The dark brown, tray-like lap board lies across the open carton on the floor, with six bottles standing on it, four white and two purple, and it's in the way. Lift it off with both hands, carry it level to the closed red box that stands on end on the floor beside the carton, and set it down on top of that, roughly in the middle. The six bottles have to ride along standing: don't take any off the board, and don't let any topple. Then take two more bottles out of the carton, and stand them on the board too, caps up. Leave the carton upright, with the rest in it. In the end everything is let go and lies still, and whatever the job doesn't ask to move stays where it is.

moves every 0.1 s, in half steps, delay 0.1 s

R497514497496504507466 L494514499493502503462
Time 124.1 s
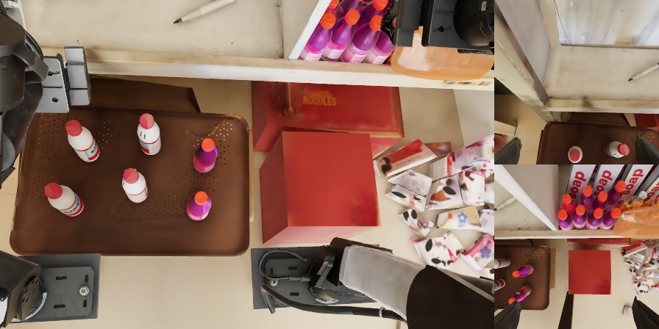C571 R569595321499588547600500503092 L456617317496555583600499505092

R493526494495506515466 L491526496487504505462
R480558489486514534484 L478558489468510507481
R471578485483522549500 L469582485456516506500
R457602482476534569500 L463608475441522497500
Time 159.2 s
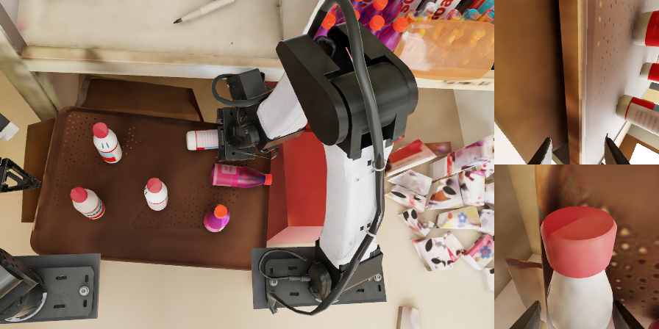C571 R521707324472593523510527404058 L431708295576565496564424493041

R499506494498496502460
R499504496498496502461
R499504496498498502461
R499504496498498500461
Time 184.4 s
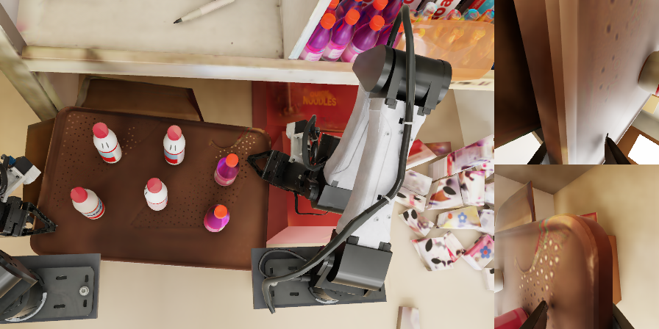C571 R541713313439566545572569495047 L438714275571569488569428495040

R504504499501500494486 L500498498500500500490
R504504499501500494487 L500498498500500500490
R504504499 L500500500500500500490
R504500499 L500496500
R502498498 L500494500
R503490497 L502486500
R501482496 L504480501
R498472498 L508470502
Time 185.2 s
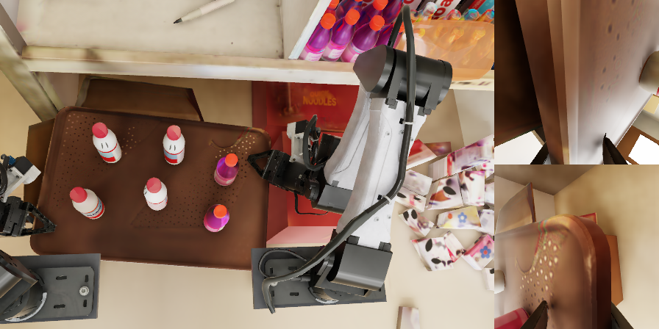C571 R541713313439565545571570495046 L438714275571569488569428495038

R496462499 L509460504
R494456507503498497490 L509452504
R491456512504496499490 L511450507500498500490
R491460514504494499490 L511454507
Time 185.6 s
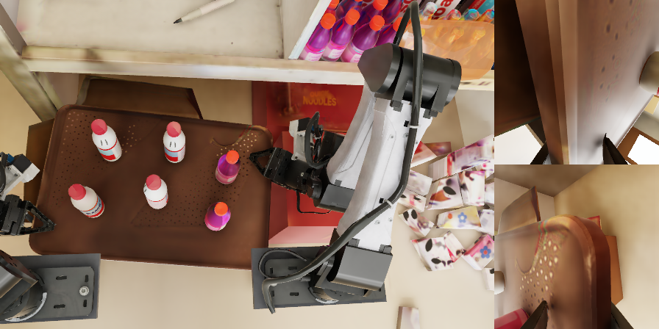C571 R541709314441566545572569494046 L439711275571569488569428495038

R489462514504494499490 L509458506502498500490
R489466512504494499490 L509464506
R490470510506494499490 L507470506
R489478504504494499490 L507474504
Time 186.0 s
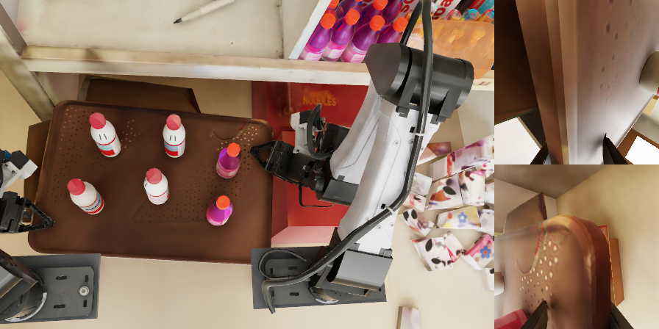C571 R541706316441567545573569495046 L439707276571569489569428497038

R489482502504494501490 L505478503
R490482500504494501490 L505478503
R490482500504494501490 L505478503
R490482500504494501490 L505478503
R490482500504494501490 L505478503
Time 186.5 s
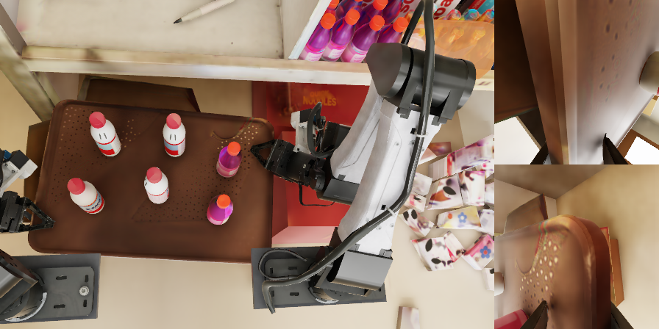C571 R541706316441567545573568495046 L439707276572569489569428497038

R490482500504494501490 L505478503
R490482500504494501490 L505478503
R490482500504494501490 L505480503
R490484500504494501490 L505480503
R488484499504494501490 L505480503
R490484500504494501490 L505480503
R488484499504494501490 L505480503
R492484500504494501490 L507480504
R496484501504494501490 L511478505
R501484504504494501490 L520478504504500501490
R508482508506492501490 L527478506
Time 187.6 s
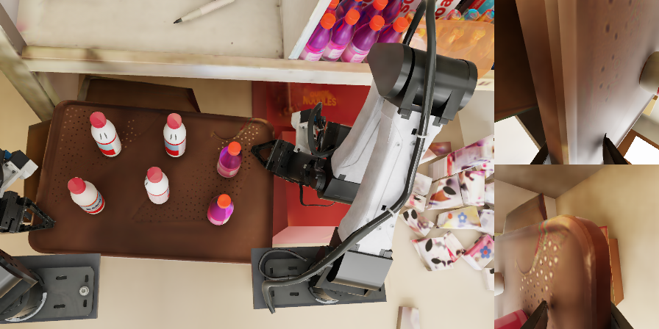C571 R542706316441567545573568494046 L439707275572569489569428497038

R516482512508492502490 L537478508
R523480515510492502490 L542478512506498499490
R531478517510490502490 L553478512508498500490
R537476519512490503490 L561476512508498500490
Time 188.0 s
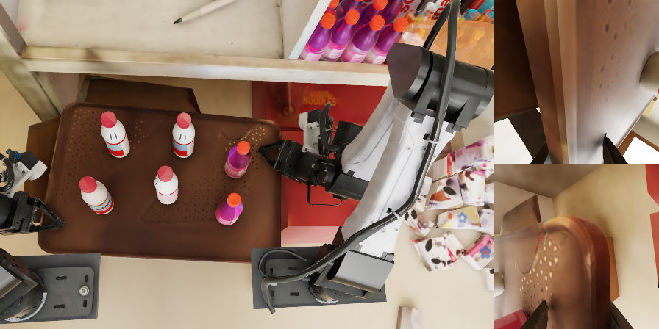C571 R547706316441568543573568493046 L445706275571570488570429499038

R547474519512490503490 L569476513508498500490
R551476518512490503490 L575476515509498498490
R559476519514490501490 L581478512507498497490
R560476517514490501490 L581478514507498495490
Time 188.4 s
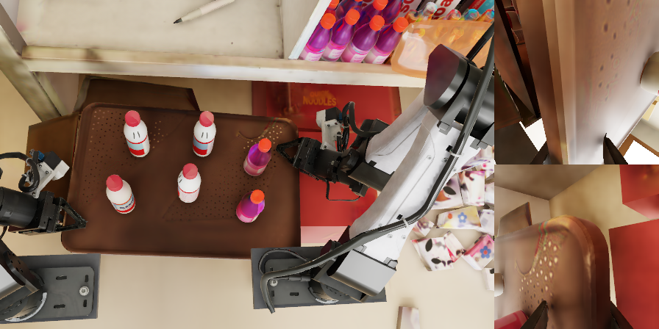C571 R557707318440568543573568493046 L455706275570571489571430500038

R562474514514490501490 L583476513507500495490
R564474514514490501490 L585478513507500495490
R566474515514490501490 L587478515507500495490
R563476512514490501490 L586480517507500495490
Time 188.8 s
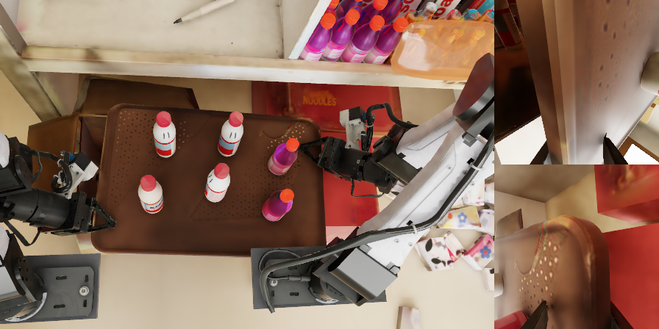C571 R570706319440568542573568494046 L469705275570571490571430501038

R561480510512492501490 L584480517505500495490
R562484508512492503490 L584482517505500495490
R562488508512492503490 L585482515
R562490508512492503490 L587484513
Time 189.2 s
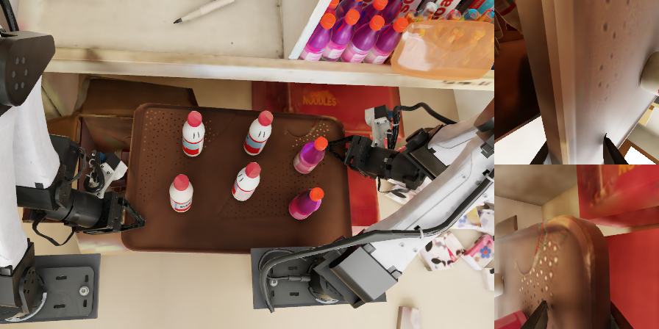C571 R583705320440568543573568494046 L482705276570571491571429500038

R564490508512492501490 L587486515
R566490509510490500490 L588488511
R565490511512490501490 L589490514
R568488515515492499490 L590492520505500495490
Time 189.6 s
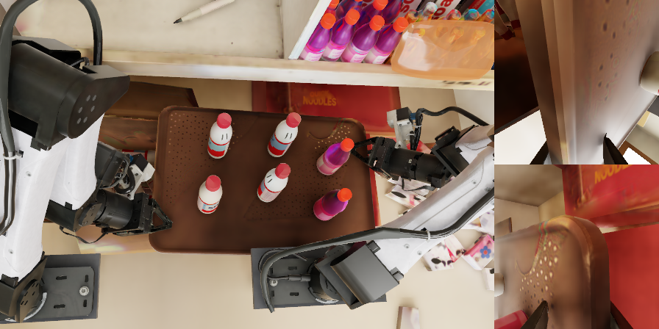C571 R595705319439568541572569493045 L494704275570571489571430502038

R574486519516492500490 L594494529509500496490
R578482519517494498490 L597492532511500496490
R579482522517494498490 L599490534513498495490
R579480522517494496490 L599488534515498495490
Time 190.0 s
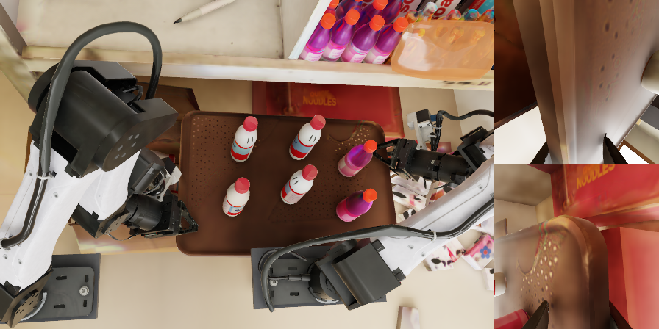C571 R608706319438568540571570493044 L507704274570570486571430504038

R579482522517494496490 L598490536515496495490
R579482522517494496490 L600490537517496496490
R580486520517494496490 L600492537517498496490
R578488519517494496490 L598494536515498495490
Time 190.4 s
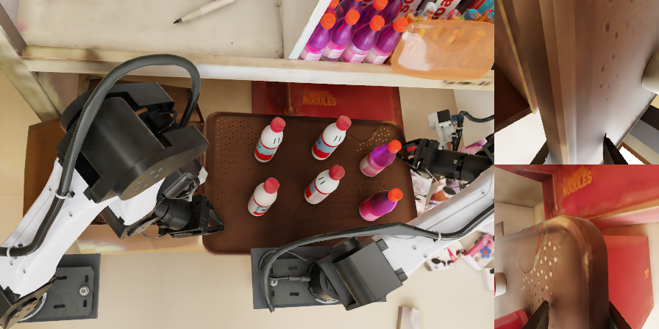C571 R620707320438567539571570493044 L520705274570570486571430504038

R569492520517494496490 L590498537515498495490
R563496520517494496490 L584502535517496496490
R555498520518494494490 L577506534516496493490
R549502519518494494490 L571508532516496493490
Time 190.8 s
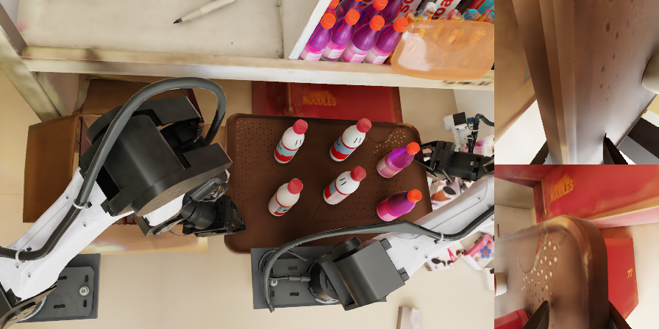C571 R630709320437567539571570493044 L529707275569570486572430504038

R541502519516494493490 L562512532516498493490
R534502520516494493490 L556514533516496493490
R524502520516494491490 L547514535516496491490
R520500519516494491490 L542512534516496491490
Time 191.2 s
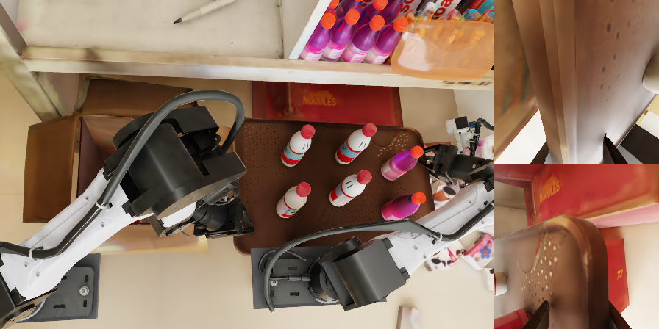C571 R635715320437567539571570493044 L535713275569570485572430504038

R515498518514494493490 L535508535516496491490
R513504515512496492490 L533508534514496493490
R512504511508498494490 L527504533512496492490
R510506508503498495490 L526502532512494492490
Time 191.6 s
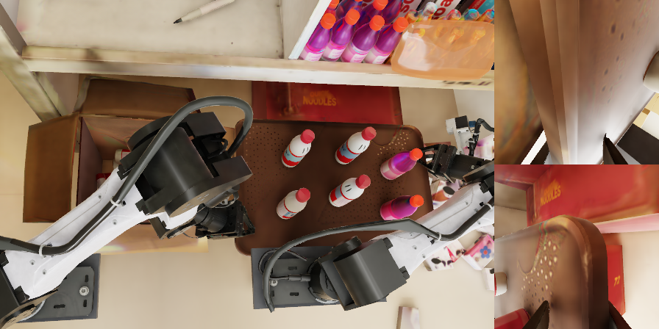C571 R636716322437565542571570498044 L536717275570570485571429502038

R513508507501498494490 L522498531510494494490
R515508507499498494490 L519498533511494496490
R513508507499500494490 L519498533511492496490
R513506507499500494490 L519500533511492496490
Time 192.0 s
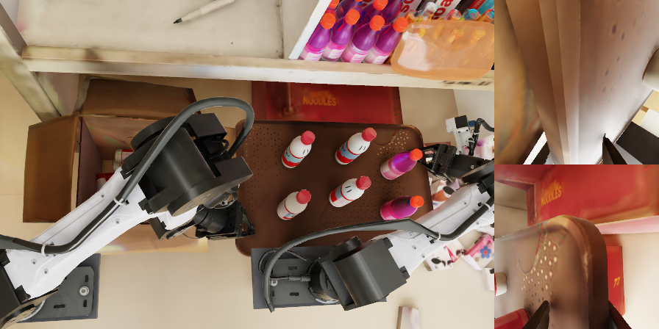C571 R636716322436565542571570499044 L536718274571568484569428502037

R513506507499500494490 L519500533511492496490
R513506505499500494490 L519500535511492498490
R513506505499500494490 L519500535511492498490
R511506505499500494490 L519500535511492498490
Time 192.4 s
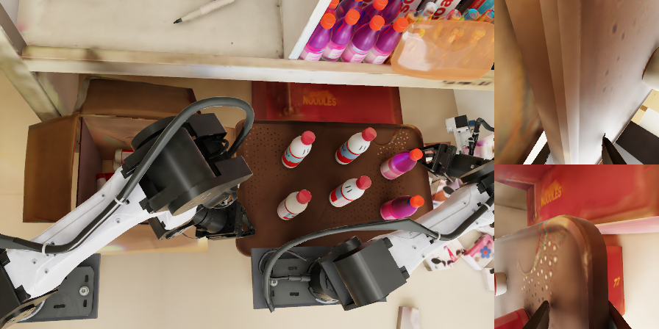C571 R636716322436565542571570499044 L536718274572568484569428502037

R511504505499500494490 L519500535511492498490
R511504505 L519500533513492499490
R509504504 L517500533513492499490
R510504502 L517500533513492499490
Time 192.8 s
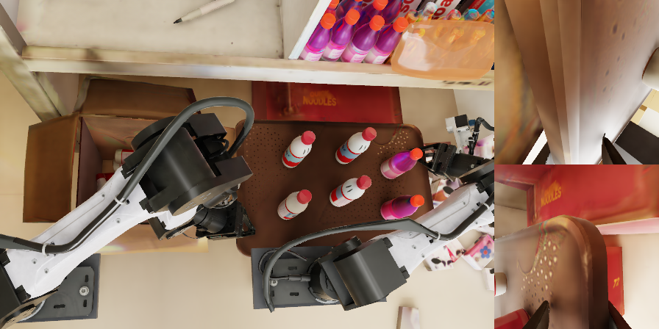C571 R636716323437565542571570499044 L536718274572568484569427502036

R508504500 L515500532513492499490
R508504500 L515500532513492499490
R507504497 L513500532512492501490
R507504497 L513500532512492501490
R507504497 L513500532512492501490
R507504497 L513500532512492501490
R507504497 L513500532512492501490
R507504497 L514500530512492501490
R507504495 L514500530512492501490
R507504495 L513500532512492501490
R503502497498500498507 L507500516506496499507
R498502498498500500500 L500500500500500500500
R498502498498500500515 L500500500500500500515
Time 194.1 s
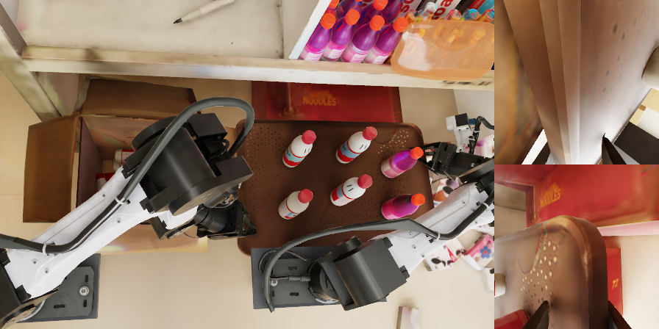C571 R636716323437565542572570500044 L537718274572567484568427502036

R498502498498500500514 L500500502500500500515
R492498498501500504508 L498500500500500500509
R486494499502500509500 L493502496
R486494499502500509500 L491502496
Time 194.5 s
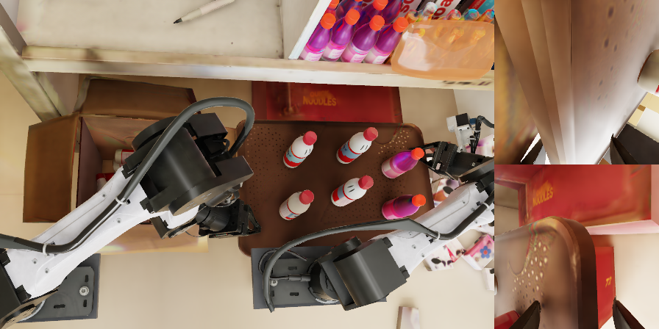C571 R639717323440569541575566499059 L538717275573567484568426502050

R482494498502502511500 L491502496
R477494493503504515500 L489500495
R479490491503504515500 L487498495
R489480483501504513500 L476488497
R499470479500504510500 L467480499
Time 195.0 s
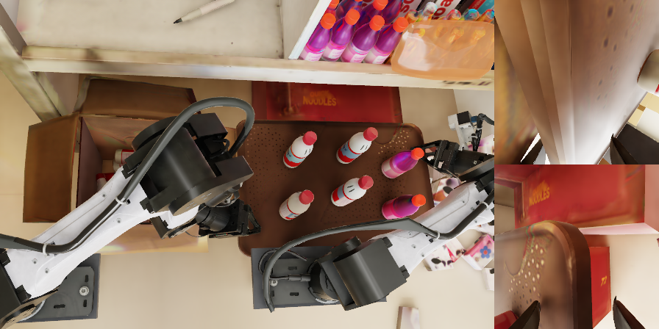C571 R640717324441570540577564500059 L538717275573567485568426501050

R501456478498502508500 L462460504
R506442475496502507500 L459444509
R503422476498504508500 L462424512
R502406482502506509500 L472408514505502497500
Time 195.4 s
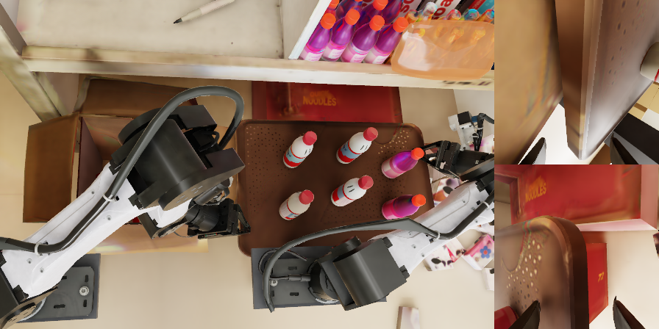C571 R641717322443574536579562499059 L530714275570570484571429504050

R494400492507508514500 L460412532515500499500
R487402503511508515500 L440426550521498505500
R478420505512508519500 L396478571529490525509
R472436504511508523500 L370518586536486541509
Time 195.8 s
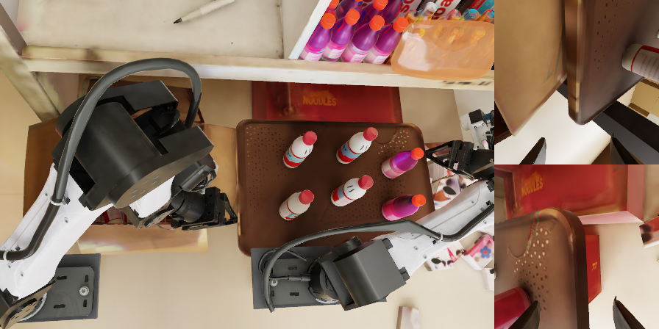C571 R645710320447578533582557498059 L521704279566574488575434505052

R470444506511508523500 L360554583535488553505
R472446506511508523500 L359570579534492561500
R472446506513510523500 L364584568528496566500
R472446508513510523500 L364596560523500571500
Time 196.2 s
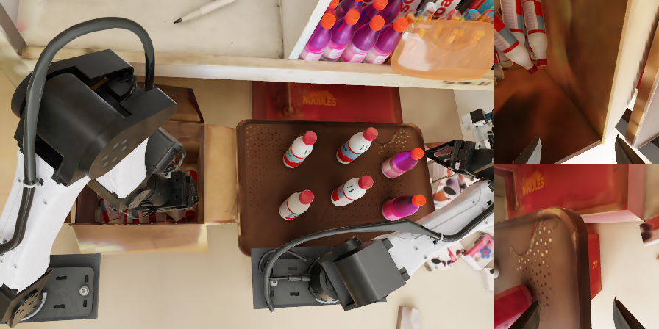C571 R644709319446578532581558497059 L500713290544590503589456505058

R479450512514510520500 L379586555520502566500
R488456516515508514500 L390574551517504561500
R492470517514506509500 L415550540514506548500
R491484512510504508500 L434534530510506537500
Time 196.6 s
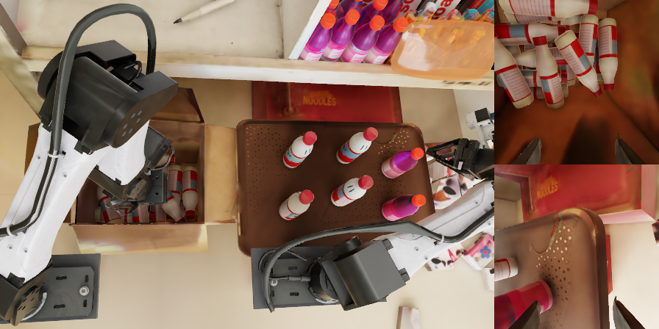C571 R642704319442573536578563497059 L482728297513599510599486504058

R492494508507502506500 L459514519507504522500
R495500503 L475504513505504513500
R496502501 L484498507502502509500
L487498505503502507500
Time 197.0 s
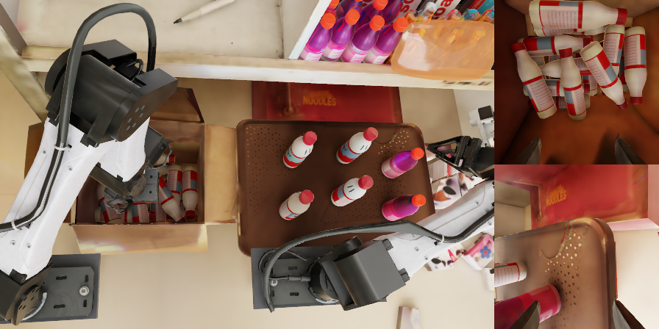C571 R641702321440570539576565498059 L477731299503599513600497501058

L489498504
L491498504
L493498503
L496498501
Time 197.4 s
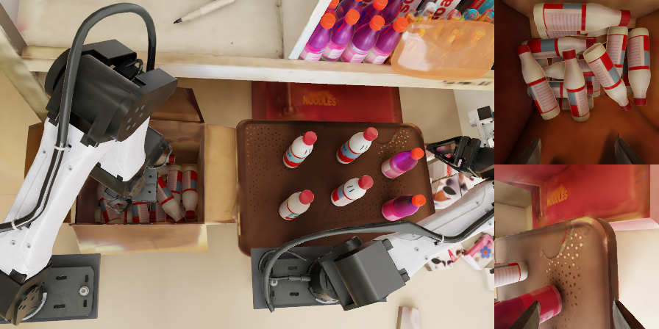C571 R641702320440570539575566498059 L476731300501599514600499500058

hold
hold
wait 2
L501512496494500499500
L502524492490502500500
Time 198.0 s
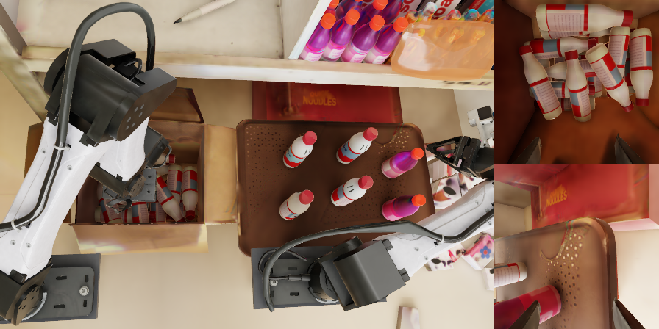C571 R641703321440570539576565498059 L475731299500599513600500500058

L508554483481502502500
L512580474471504502500
L515606469466494498500
L519620469466486495500
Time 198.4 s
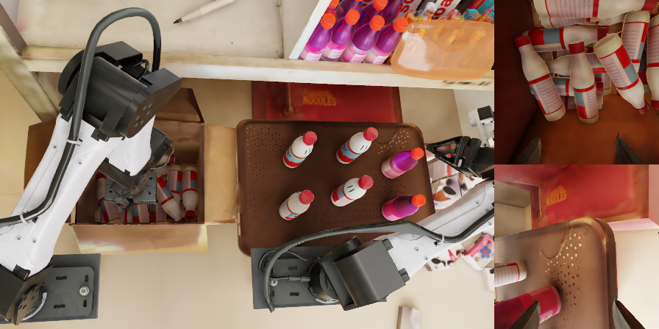C571 R641702321440570539576565499059 L474738298496600506600504500058

L517620479475472492500
L511614486483460492500
L508594492489466493500
L506580493493476494500
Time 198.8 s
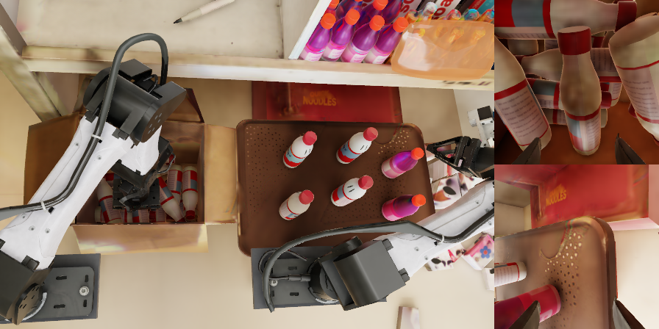C571 R641703320441570539576565498059 L475760296495599491599506510058

L508558494495486495500
L508544494495492495500
L506528491495494495500
L506520493495494495500
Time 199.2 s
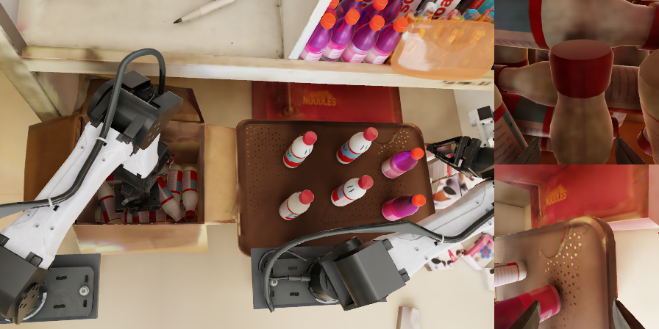C571 R641703320441570539576565498059 L475770296496599490599506516058

L507512489495494495460
L507510489495496495460
L505508487497496495460
L503506484495496497460
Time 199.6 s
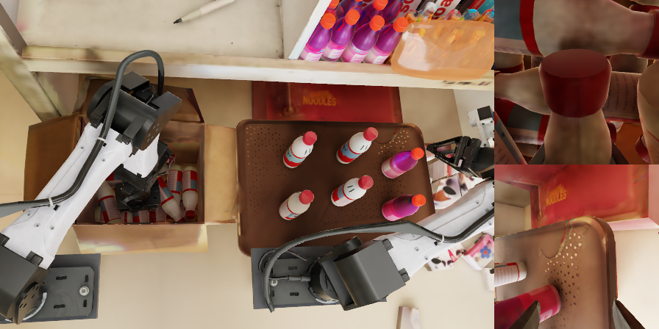C571 R641703320441570539576565498059 L475771297497599490599505516040

L502506484495496497460
L503502484495496497490
L503498486497496497490
L506478491
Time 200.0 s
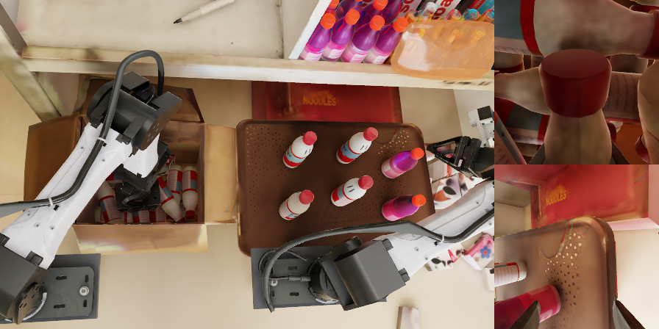C571 R641703320441570539576565498059 L475771297497599490598505517040

L510458494
L516430502500476498490
L523408505505456497490
L536392512505428489490
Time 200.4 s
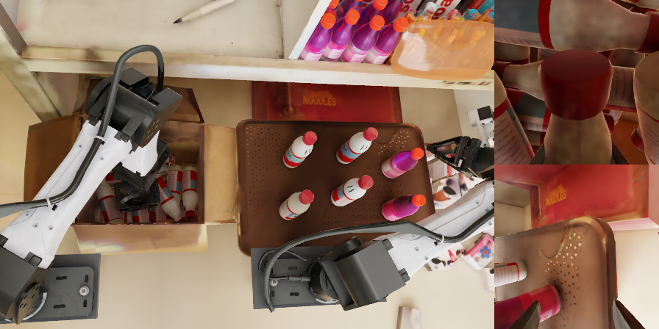C571 R641703320441570539576565498059 L475766297497599490597505523040

L547384521505406479490
L556384525501414467490
L563388530499430459490
L556410533501452461490
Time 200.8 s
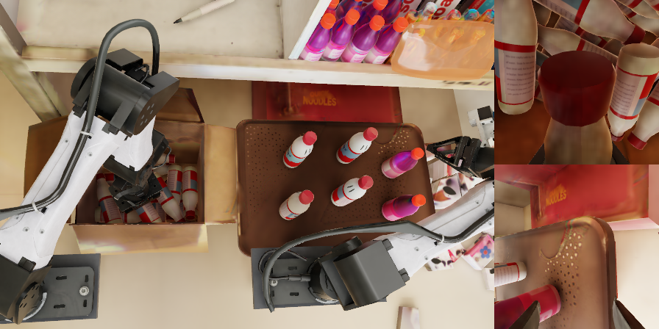C571 R641703320441570539576565498059 L479750296507599491582499557040

L549426529502470466490
L537450519501484476490
L529464517502492482490
L525474518503496488490
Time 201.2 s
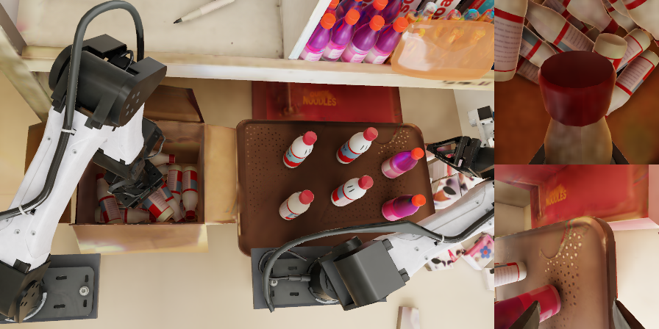C571 R641703320441570539576565498059 L483742298520598492571491570040

L522476521504496491490
L521476525506498491490
L521476525506498491490
L518480522506498493490
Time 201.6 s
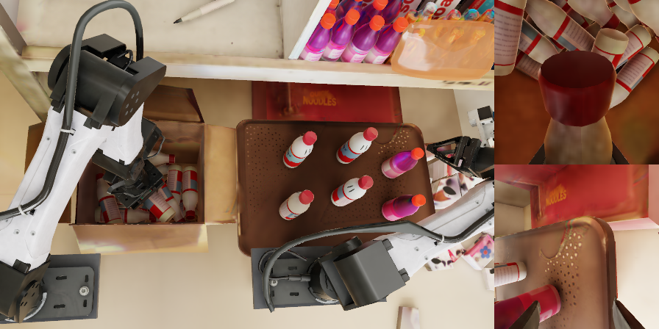C571 R641703320441570539576565498059 L483742298522597491570491571040

L510486512503500495490
L503494503
hold
hold
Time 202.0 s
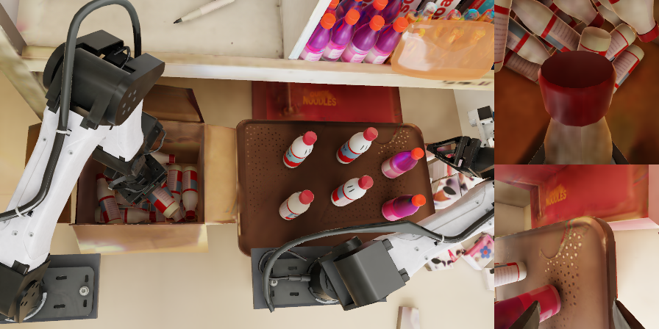C571 R641703320441570539576565498059 L485739300525597493569487571040

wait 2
L503486503499498496490
L507470504497494493490
L517434506494490482490
L527404506490490471490
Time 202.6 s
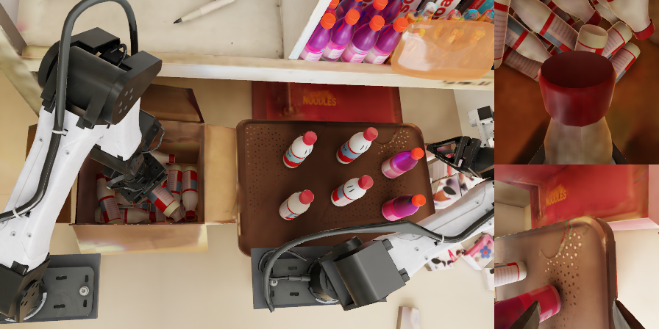C571 R641703320441570539576565498059 L486736301527596494568485572040

L545382502497510456490
L562372499506532446490
L581386494526562440490
L596402491545584438490
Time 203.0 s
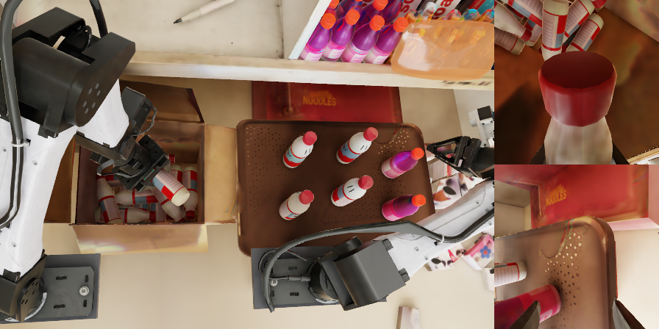C571 R641703320441570539576565498059 L492717304546588494566470569040

L601424490558592441490
L604434486566594445490
L602440484571592448490
L600444485575588449490
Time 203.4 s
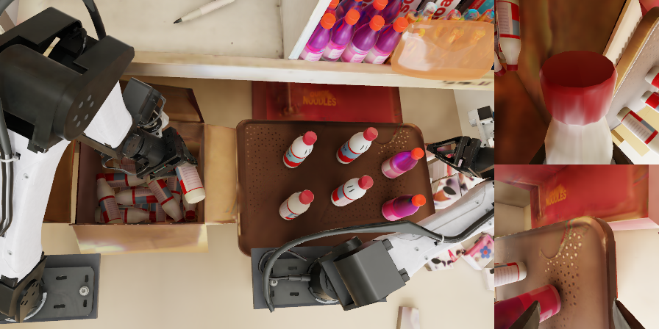C571 R641703320441570539576565498059 L506705305568573495572435525040

L597446489581582450490
L596450491583578451490
L590458490584574453490
L587466489586572456490
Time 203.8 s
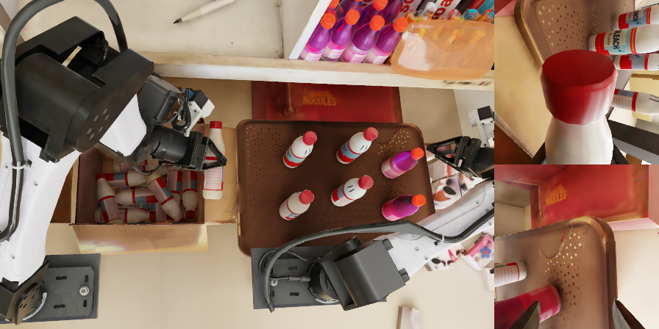C571 R641703320441570539576565498059 L521695307583556495551421466040

L581480485590568457490
L578486481592564457490
L576496480594560457490
L574500480596556458490
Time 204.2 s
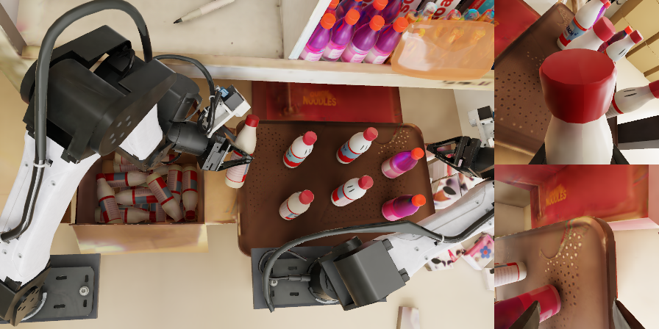C571 R641703320441570539576565498059 L534688309592537492516443419040

L566520480590548463490
L558536478584540465490
L538560478559528476490
L521574478536520487490
